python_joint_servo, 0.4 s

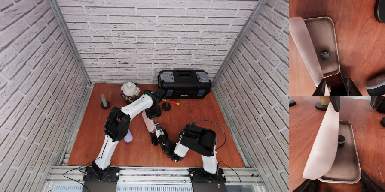R joints 61 116 26 59 33 18, 269 -17 12, 82 36 -43, 40 -92 0, 69. L joints -41 126 111 -68 5 -55, 336 -6 99, 3 -15 -99, 24 -96 15, 36. Camera -116 73 900, 62 -1 -78, 1 -100 2
right.servo_j([1.059, 2.023, 0.459, 1.031, 0.567, 0.309])
right.gripper.move(0.069)
left.servo_j([-0.708, 2.195, 1.937, -1.187, 0.090, -0.968])
left.gripper.move(0.036)

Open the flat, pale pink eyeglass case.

right.servo_j([1.057, 2.030, 0.458, 1.041, 0.592, 0.316])
right.gripper.move(0.045)
left.servo_j([-0.687, 2.195, 2.001, -1.369, -0.007, -0.983])
